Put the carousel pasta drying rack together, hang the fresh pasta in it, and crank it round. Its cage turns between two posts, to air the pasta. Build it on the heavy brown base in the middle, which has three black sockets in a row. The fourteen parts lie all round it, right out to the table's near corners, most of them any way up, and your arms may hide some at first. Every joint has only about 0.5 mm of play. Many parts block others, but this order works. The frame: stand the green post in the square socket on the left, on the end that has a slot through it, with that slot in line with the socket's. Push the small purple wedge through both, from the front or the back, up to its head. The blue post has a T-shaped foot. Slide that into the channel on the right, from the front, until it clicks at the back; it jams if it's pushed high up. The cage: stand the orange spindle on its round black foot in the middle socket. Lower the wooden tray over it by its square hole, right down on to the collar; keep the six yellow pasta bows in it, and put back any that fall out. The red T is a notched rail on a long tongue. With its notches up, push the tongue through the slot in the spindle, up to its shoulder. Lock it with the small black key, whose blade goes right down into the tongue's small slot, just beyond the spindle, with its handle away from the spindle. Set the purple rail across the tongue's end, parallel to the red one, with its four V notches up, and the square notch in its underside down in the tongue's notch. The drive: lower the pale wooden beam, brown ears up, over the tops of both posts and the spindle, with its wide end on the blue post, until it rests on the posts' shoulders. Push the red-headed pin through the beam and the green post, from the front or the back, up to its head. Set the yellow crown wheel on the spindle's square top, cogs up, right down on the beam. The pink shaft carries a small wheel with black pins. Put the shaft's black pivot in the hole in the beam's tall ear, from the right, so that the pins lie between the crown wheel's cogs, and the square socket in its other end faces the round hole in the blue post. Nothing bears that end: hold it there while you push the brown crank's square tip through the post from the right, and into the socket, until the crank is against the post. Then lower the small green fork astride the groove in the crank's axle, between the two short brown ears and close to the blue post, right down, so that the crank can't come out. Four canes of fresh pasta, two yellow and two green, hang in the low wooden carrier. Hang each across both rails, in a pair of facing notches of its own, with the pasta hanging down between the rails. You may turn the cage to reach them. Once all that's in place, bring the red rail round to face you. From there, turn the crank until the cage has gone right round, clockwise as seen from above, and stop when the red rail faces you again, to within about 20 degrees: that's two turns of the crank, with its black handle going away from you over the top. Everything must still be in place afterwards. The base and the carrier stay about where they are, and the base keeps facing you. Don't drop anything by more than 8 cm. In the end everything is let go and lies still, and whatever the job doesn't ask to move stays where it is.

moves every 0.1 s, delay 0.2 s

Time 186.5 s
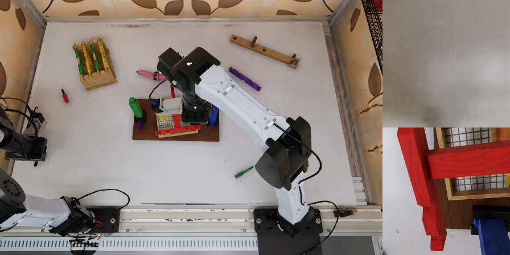C571 R504675316502600494502506600021 L381708299499600499600501495011

L500507504
L500506504
L500504504
L501502503
L501501503
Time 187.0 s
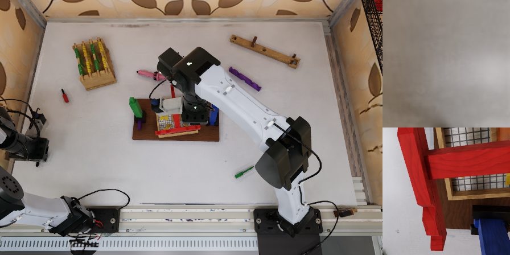C571 R504675316502600494502506600021 L381710299499600499600501495011

L501501503
L501501503
L501501502
L502500502
L501500502
